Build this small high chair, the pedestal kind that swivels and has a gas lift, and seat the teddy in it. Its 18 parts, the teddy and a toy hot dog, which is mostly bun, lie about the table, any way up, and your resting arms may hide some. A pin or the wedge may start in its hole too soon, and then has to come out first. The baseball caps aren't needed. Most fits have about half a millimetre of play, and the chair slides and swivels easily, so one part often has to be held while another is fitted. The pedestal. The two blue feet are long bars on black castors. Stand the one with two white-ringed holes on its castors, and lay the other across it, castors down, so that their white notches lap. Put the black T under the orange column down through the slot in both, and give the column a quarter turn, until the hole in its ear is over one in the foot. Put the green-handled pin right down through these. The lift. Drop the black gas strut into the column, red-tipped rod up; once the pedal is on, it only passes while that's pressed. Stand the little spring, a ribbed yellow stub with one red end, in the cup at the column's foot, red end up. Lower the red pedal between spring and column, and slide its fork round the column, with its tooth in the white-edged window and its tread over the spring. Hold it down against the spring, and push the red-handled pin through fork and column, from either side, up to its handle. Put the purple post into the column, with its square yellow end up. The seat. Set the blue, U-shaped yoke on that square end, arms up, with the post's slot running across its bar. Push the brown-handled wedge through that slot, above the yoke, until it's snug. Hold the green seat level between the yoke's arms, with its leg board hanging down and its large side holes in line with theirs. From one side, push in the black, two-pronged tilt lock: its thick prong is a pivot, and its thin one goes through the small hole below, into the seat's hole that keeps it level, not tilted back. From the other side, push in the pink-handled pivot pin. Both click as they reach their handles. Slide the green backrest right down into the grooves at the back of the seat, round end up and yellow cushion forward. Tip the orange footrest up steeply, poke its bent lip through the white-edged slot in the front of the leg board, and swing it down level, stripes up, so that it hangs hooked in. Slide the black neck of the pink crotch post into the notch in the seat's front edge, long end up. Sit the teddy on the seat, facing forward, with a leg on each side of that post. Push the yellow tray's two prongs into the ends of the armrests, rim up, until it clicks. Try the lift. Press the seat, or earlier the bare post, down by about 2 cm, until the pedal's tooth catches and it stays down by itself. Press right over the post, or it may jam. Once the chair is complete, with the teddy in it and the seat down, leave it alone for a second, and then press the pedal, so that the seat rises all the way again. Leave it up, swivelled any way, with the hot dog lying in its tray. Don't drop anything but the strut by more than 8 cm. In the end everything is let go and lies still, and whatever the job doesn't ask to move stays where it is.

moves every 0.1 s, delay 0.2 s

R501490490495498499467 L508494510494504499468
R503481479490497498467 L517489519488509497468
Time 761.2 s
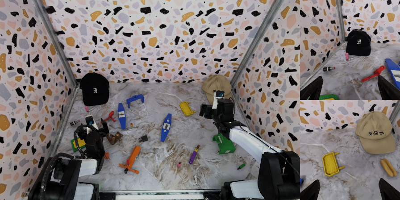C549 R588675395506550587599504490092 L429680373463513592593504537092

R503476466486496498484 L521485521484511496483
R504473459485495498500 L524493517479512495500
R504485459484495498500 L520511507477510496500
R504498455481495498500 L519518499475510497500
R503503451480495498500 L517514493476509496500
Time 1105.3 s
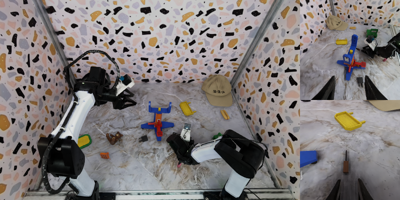C549 R556711373525548584596497473025 L486641377585548521526497404047

R493500514500497504500
R493499514501498504500
R493499514501498504500
R495500515501499504500
R495500514500499504500
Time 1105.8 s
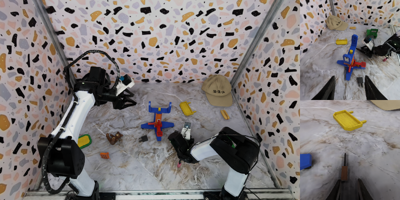C549 R557713376525548584596496473025 L486641377585548521526497404047

R495500511500499503500
R494500508499498503500
R494500506499498503500
R494500506499498502500
R494500506499498502500
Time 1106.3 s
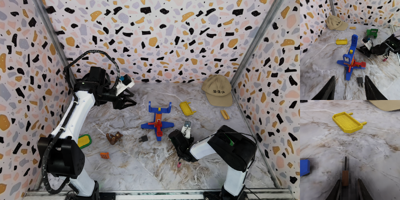C549 R557713378525547584596498472025 L486641377585548521526497404047

R494500506499498502500
R495500505499498502500
R497500503
R498500501
hold
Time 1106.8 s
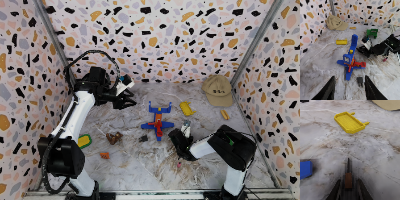C549 R556713379523548584596499474025 L486641377585548521526497404047

hold
hold
R500499500500500500475
R500499500500500500475
R501500499500500500492
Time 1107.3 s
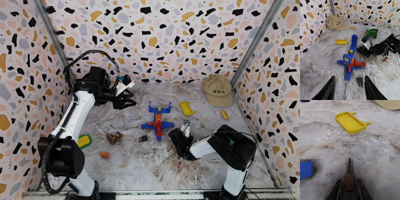C549 R555713379523548585597500474009 L486641377585548521526497404047

R501500499500500500492
R501500499500500500492
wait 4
R502490499499501499492 L504509503502508498496
R503479498 L507519506504515495500
R496467497499500499492 L508527509504518493500
R486456499 L507527509504518491500
R481457500500499501492 L506518506505515490500
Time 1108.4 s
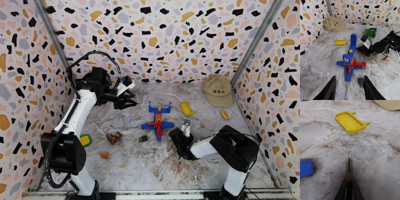C549 R556710378523550584597498474009 L488648380588546514517496402044

R477461495499499500492 L507514506506514488500
R477466489499498499492 L508515506506512486500
R478469487 L508517507505511486500
R478467486500499499492 L510520506504509488500
R478464486501500499492 L513522505503507489500
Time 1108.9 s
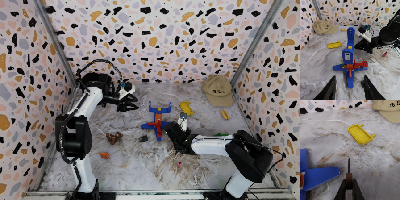C549 R545696378517551584598500480009 L490659383593536501502497400044

R478464486502500499492 L515522503503506490500
R478463484502499499492 L512515500501505492500
R478463483502499499492 L509508499501504494500
R480464483503499499492 L506501498501503496500
R479464484503498499492 L504498497500502496500
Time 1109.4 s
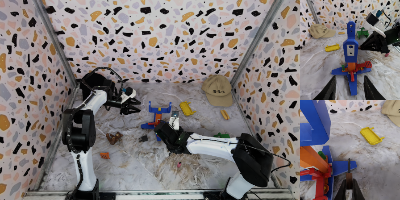C549 R532686373512552584599499487009 L492667386596529497497499400044

R482467485503498498492 L504499497499502497500
R484469488503498498492 L504499497499502497500
R487474490503499498492 L503500497
R493480493503500498492 L502501498
R495485500503501498492 L501501498
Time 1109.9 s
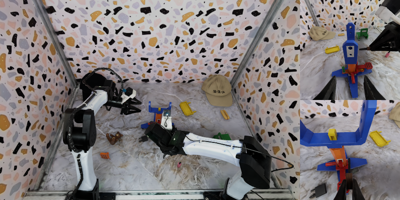C549 R522676367505552585600499494009 L493666385596526496495501400044

R496488506503501499492
R495489509504501499492
R494490509504501499492
R493491509504500500492
R493489511504501501492
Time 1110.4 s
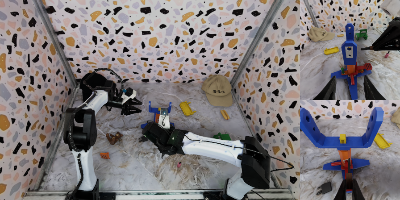C549 R519674367504551586600498497009 L493667385597526495495500400044

R493488512504501501492
R493489511503501501492
R495491508503501501492
R496492505
R497493504
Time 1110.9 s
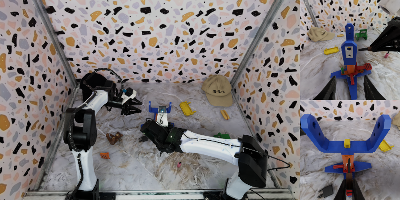C549 R517672369503550586600498497009 L493667385597526495495500400044

R497493504
R497493504
R498494504
R500496503
R501498502
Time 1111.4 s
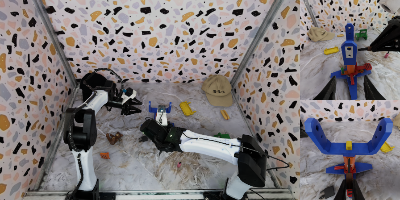C549 R516671370503550587600499497009 L493667385597526495495500400044

R502498502
R501499501
hold
hold
hold
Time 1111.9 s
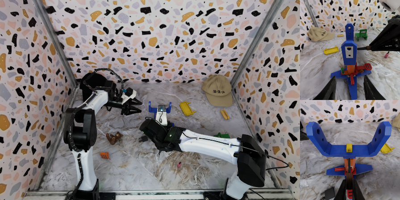C549 R517670370504549587600499496009 L493667385597526495495500400044

hold
L509502501498499501500
L517504502497498501500
L517503502497498501500
L516499503
L512493505504498501500
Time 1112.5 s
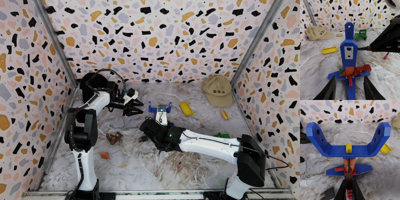C549 R517670371504548587600499496009 L498670384596525492494493400044

L511493504505498501500
L510494503505498501500
L508494503505498501500
L506493503506498501500
L506492503507499501500
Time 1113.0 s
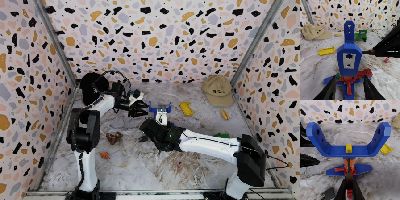C549 R517670371504548587600499496009 L503671384596525492494493400044

L507493501507499501500
L508493501507499501500
L504493501506499501500
L501492503506499501500
L499491503505498501500
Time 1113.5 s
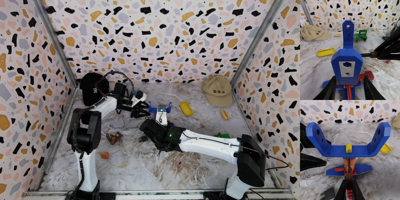C549 R517670371504548587600499496009 L506672383596525492493495400044

L499491503505498501500
L499491503505498501500
L498491503505498501500
L499492502504499500500
L499496501
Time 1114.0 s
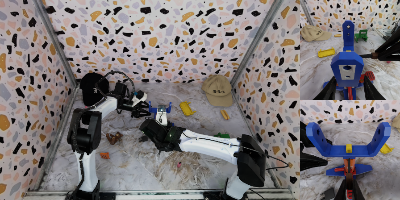C549 R517670371504548587600499496009 L506670384596526494494498400044

hold
L499502500
hold
hold
hold
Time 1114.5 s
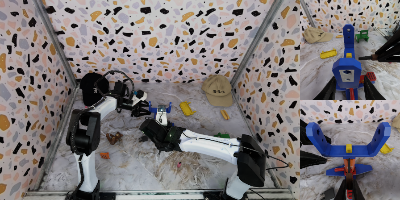C549 R517670371504548587600499496009 L506670384596526494494499400044

L500500500500500500471
L500500500500500500471
L500500500500500500485
L500500500500500500488
L500500500500500500488
L500500500500500500488
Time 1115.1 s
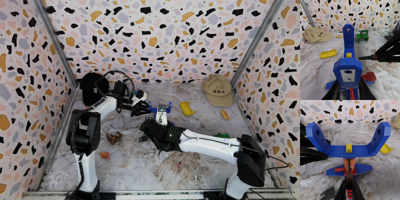C549 R516670371504548587600499496009 L506670384596526494494500400028

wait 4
R500499503
R500498506501501500492
R500498508
R501499510
R502499508
R501499505
R500498503
R500498503
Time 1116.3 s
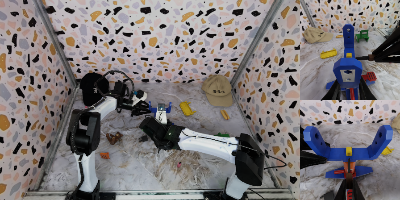C549 R517670372505548588600498495009 L506670384596526494494500400028

R500498503
R500498503
R500498503
R500499503
R500499503
R500499502
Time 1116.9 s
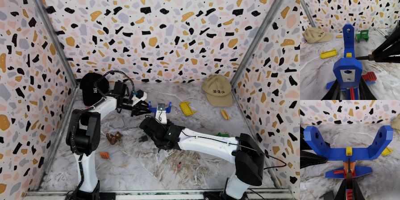C549 R517670373505548588600498496009 L506670384596526495494500400028

R500499502
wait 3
R500498503500499500492
R501497504
R501497504
R501497504
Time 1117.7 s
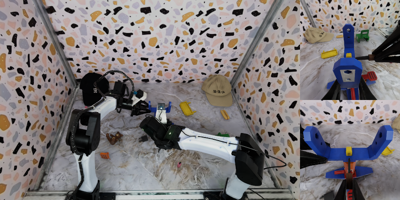C549 R516670373504548588600498497009 L505670385596526495495500400028

R500497503
R501497503
R501497503
R501497503
R501497503
R501498503
R500497503
R501497503
R501497503
R501497504
R500497503
R500497506499500501492
R500497508
R500497508
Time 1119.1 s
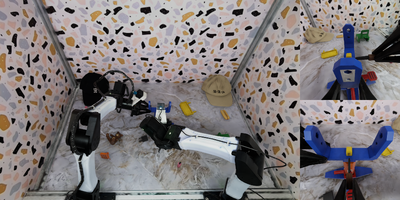C549 R516670373504548587600497497009 L505670385596526495495500400028

R500498508
R500498507
R500498507
R501498507
R500498507
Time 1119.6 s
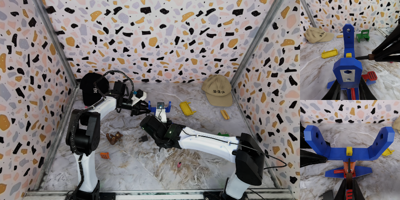C549 R516670373503550587600496498009 L505670385596526495495500400028

R500498507
R500498507
R501498507
R500498507
R500498507
R500498507
R500498507
R500498510
R500498512501501503492
R500498512501501503492
R500498511501501503492
R500498511502501503492
R500498511502501503492
R500498511502502504492
R500498511502502504492
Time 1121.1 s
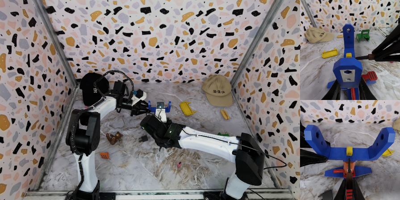C549 R516670373503550587600495499009 L505670385596526496495501400028

R500498511502502504492
R500498511502502504492
R500498511502502504492
R500498511502502504492
R500498511502502504492
R500498511502502504492
R500498511502502504492
R500498508501501503492
R500499505500501501492
R500499505
R500499507501501502492
R500499509501501503492
R500498512501502504492
R500498514502502504492
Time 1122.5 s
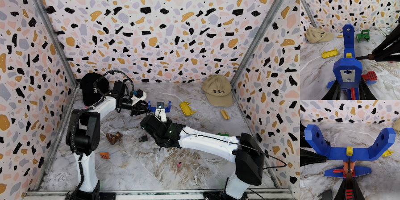C549 R516670373503550586600494500009 L505670385596526496495501400028

R500498513502502504492
R500498513502502504492
R500498513502502504492
R500498513502502504492
R500498513502502504492
R500498513502502505492
R500498513502502505492
R500498513502502505492
R500498513502502505492
R500498513502502505492
R500498513502502505492
R500498513502502505492
R500498513502502505492
R500498510502502504492
R500499507501502503492
R501499504501502503492
R501499502
R500499502501502503492
R500498503502502504492
R501498504502502504492
R501498506502502504492
R501498506502502504492
R501498505502502504492
R500498505502502504492
R501498506502502504492
R501498506502502504492
R500498505502502504492
R500498506502502504492
R501498506502502504492
R501498505502502504492
R501498506502502504492
R501498506502502504492
R500498506502502504492
R500498505502502504492
R500498505502502504492
R500498504502502504492
R500498504502502504492
R500498504502502504492
R500498504502502504492
R500498504502502504492
R500498504502502504492
R500498504502502504492
R500498504502502504492
R500498504502502504492
R500498504502502504492
R500498504502502504492
R500498504502502504492
R500498504502502504492
R500498504502502504492
R500498506502502504492
R500498508502502504492
R500498508502502504492
R500498508502502504492
R500498508502502504492
R500498508502502504492
R500498508502502504492
R500498508502502504492
R500498508502502504492
R500498508502502504492
R500498508502502504492
R500498508502502504492
R500498508502502504492
R500498508502502504492
R500498508502502504492
R500498510502502504492
R500498512502502504492
R500498512502502504492
R500498511502502504492
R500498512502502504492
R500498511502502504492
R500498511502502504492
R500498511502502504492
R500498512502502504492
R500498511502502504492
R500498511502502504492
R500498511502502504492
R500498511502502504492
R500498511502502504492
R500498511502502504492
R500498508502501503492
R500499505501501502492
R500499505
R500499507501501503492
R500498510502501503492
R500498511502502504492
R500498513502502505492
R500498513502502505492
R500498513502502505492
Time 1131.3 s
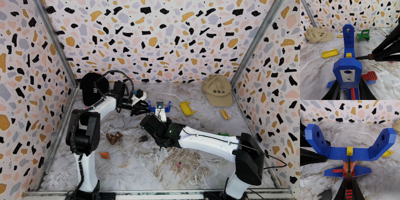C549 R516670374503551586600494500009 L505670385596527496495501400028

R500498513502502505492
R500498513502502505492
R500498513502502505492
R500498513502502505492
R500498513502502505492
R500498513502502505492
R500498513502502505492
R500498513502502505492
R500498513502502505492
R500498513502502505492
R500498513502502505492
R500498510502502504492
R501498507502502504492
R501499504501502503492
R501499502501502502492
R501498503502502503492
R501498503502502504492
R501498505502502505492
R501498506502502505492
R501498506502502505492
R501498506502502505492
R500498506502502505492
R501498506502502505492
R501498506502502505492
R500498506502502505492
R500498506502502505492
R501498506502502505492
R501498506502502505492
R500498506502502505492
R500498506502502505492
R501498506502502505492
R501498506502502505492
R500498505502502505492
R500498504502502505492
R500498504502502505492
R500498504502502505492
R500498504502502505492
R500498504502502504492
R501498504502502504492
R500498504502502504492
R500498504502502504492
R501498504502502504492
R500498504502502504492
R500498504502502504492
R500498504502502504492
R501498504502502504492
R500498504502502504492
R500498506502502504492
R500498508502502504492
R500498508502502504492
R500498508502502504492
R500498508502502504492
R500498508502502504492
R500498508502502504492
R500498508502502504492
R500498508502502504492
R500498508502502505492
R500498508502502505492
R500498508502502504492
R500498508502502504492
R500498508502502504492
R500498508502502504492
R500498510502502504492
R500498512502502504492
R500498512502502504492
R500498512502502505492
R500498512502502505492
R500498511502502505492
R500498511502502505492
R500498512502502505492
R500498511502502505492
R500498511502502504492
R500498511502502505492
R500498511502502505492
R500498512502502504492
R500498512502502505492
R500498511502502505492
R500499508502502503492
R500499505501501502492
R500499505
R500499507
R500499509502502503492
R500498511502502504492
R501498513502502504492
R500498513502502504492
R500498513502502505492
R500498513502503505492
R500498513502503505492
R500498513502503505492
R500498513502502505492
R500498513502503505492
R500498513502503505492
R500498513502503505492
R500498513502503505492
R500498513502502505492
R500498513502502505492
R500498513502503505492
R500498510502502504492
R500499507502502503492
R501499504501502503492
R501499502501501502492
R501499502502502503492
R501498503502502504492
R501498505502502504492
R501498506502502504492
R501498506502502504492
R501498506502502504492
R501498506502502504492
R501498506502502504492
R501498506502502504492
R501498506502502504492
R501498506502502504492
R501498506502502504492
R501498506502502504492
R501498506502502504492
R501498506502502504492
R501498506502502504492
R501498506502502504492
R501498505502502504492
R500498504502502505492
R500498504502502505492
R501498504502502504492
R501498504502502504492
R501498504502502504492
R500498504502502504492
R501498504502502504492
R501498504502502504492
R501498504502502504492
R501498504502502504492
R501498504502502504492
R501498504502502504492
R500498504502502504492
R501498504502502504492
R501498506502502504492
R501498508502502504492
R500498508502502504492
R500498507502502504492
R500498507502502504492
R500498507502502504492
R500498507502502504492
R500498508502502504492
R500498507502502504492
R500498507502502504492
R500498507502502504492
R500498508502502504492
R500498508502502504492
R500498507502502504492
R500498507502502504492
R500498510502502504492
R500498512502502504492
R500498511502502504492
R500498511502502504492
R500498511502502504492
R500498511502502504492
R500498511502502505492
R500498511502502504492
R500498511502502504492
R500498511502502504492
R500498511502502505492
R500498511502502505492
R500498511502502504492
R500498511502502504492
R500498511502502505492
R500499508502502503492
R501499505501501502492
R501499505
R501499507
R500499509502502503492
R501498511502502504492
R501498513502502504492
R501498513502502504492
R501498513502502504492
R501498513502502504492
R501498513502502505492
R501498513502503505492
R500498513502503505492
R501498513502503505492
R501498513502503505492
R501498513502503505492
R501498513502503505492
R500498513502503505492
R501498513502503505492
R501498513502503505492
R501498510502502504492
R501499507502502503492
R501499504502502503492
R501499502501502502492
R501499502502502503492
R501498503502502504492
R501498504502502505492
R501498506503502505492
R501498506503502505492
R501499506502502505492
R501498506503502505492
R501498505503502505492
R501499505503502504492
R501498505503502505492
R501498506503502505492
R501499506502502505492
R501498505503502505492
R501498505503502505492
R501498506503502505492
R501499506503502505492
R501499505503502505492
R501499503502502503492
R501499501501501502492
R501498502502502503492
R501498503502502504492
R501498504503503505492
R501498505503503505492
R501498505503503505492
R501498505503502504492
R501498505503502504492
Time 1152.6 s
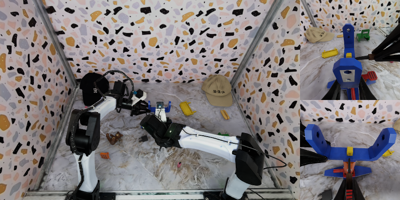C549 R516670374503551586600494500009 L505670385596527496495501400028

R501498505503502504492
R501498505503502504492
R501498505503502504492
R501498505503502504492
R501498505503502504492
R501498505503502504492
R501498505503502504492
R501498505503502504492
R501498505503502504492
R501498505503502504492
R501498505503502504492
R500498504503502504492
R500498504503502504492
R500498504503502504492
R501498504503502504492
R500498504503502504492
R500498504503502504492
R501498504503502504492
R500498504503502504492
R500498504503502504492
R500498504503502504492
R500498504503502504492
R500498504503502504492
R501498504503502504492
R500498504503502504492
R501498506503502504492
R501498508502502504492
R501498508502502504492
R501498508502502504492
R501498508503502504492
R501498508503502504492
R501498508502503504492
R501498508502503504492
R501498508503502504492
R501498508502502504492
R501498508502502504492
R501498508502503504492
R501498508502502504492
R500498508503502504492
R501498508503502504492
R501498510503502504492
R501498512503503504492
R501498512503502504492
R501498512503502504492
R501498512503502504492
R501498512503503505492
R500498512503503505492
R500498512503503505492
R501498512503503505492
R501498512503503505492
R501498512503503505492
R500498512503503505492
R500498512503503505492
R501498512503503505492
R501498512503503505492
R500498508502502504492
R500499504502502504492
R500499501502502504492
R500499499502502503492
R500499498502502503492
R500499497502502504492
